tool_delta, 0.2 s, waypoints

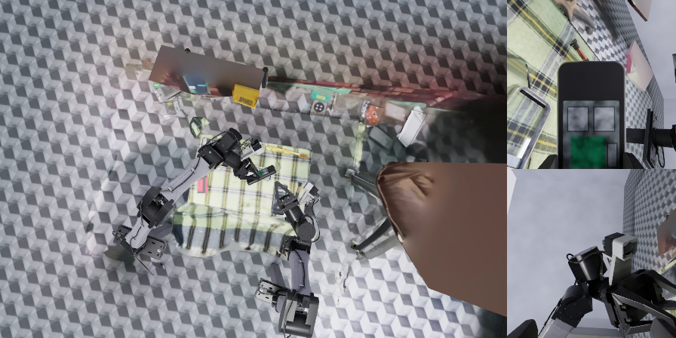R 86 1116 5, -48 -1 88, 6 100 4, 83. L 8 1224 50, 78 45 -43, 15 -81 -57, 47. Camera 1331, 0 100 5, 100 0 0

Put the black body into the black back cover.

R500500500500500500501 L518530485487512491495
